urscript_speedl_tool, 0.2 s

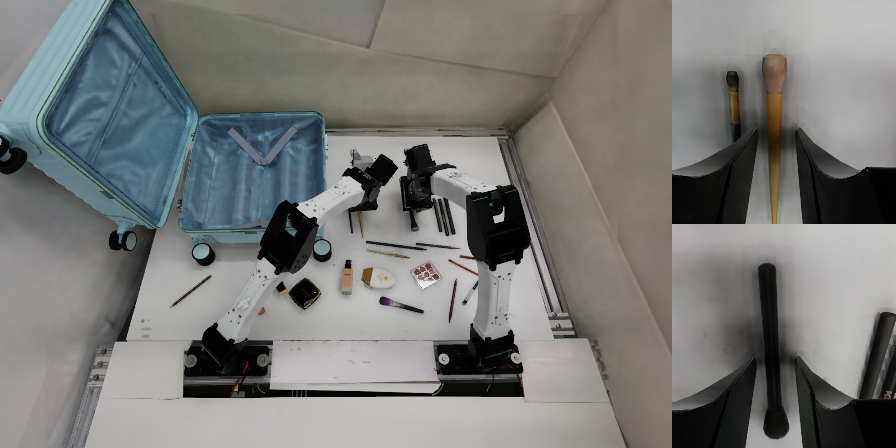R 228 948 614, -4 91 41, 100 0 9, 33. L 69 945 621, -6 84 55, 100 1 8, 31. Camera 965, 0 86 51, 100 0 0

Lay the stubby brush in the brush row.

speedl(in_tool([0.023, 0.002, -0.057, 0.00, 0.00, 0.00]), a=5) # right
rq_move(167) # right
speedl(in_tool([0.047, -0.003, -0.102, 0.00, 0.00, 0.00]), a=5) # left
rq_move(170) # left
